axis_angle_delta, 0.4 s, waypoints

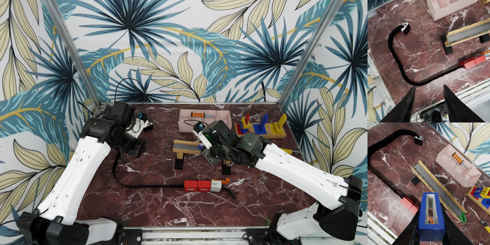R 264 -45 238, 53 27 -80, 64 -75 17, 30. L 268 221 246, 36 -16 -92, -43 -90 -1, 52. Camera -116 55 865, 63 -1 -77, -1 -100 1

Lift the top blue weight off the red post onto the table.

right position: -5.9 2.4 -2.9; rotation: -0.61 0.77 0.21 16.8; gripper: 0.0
left position: 0.0 0.0 0.0; gripper: 5.2
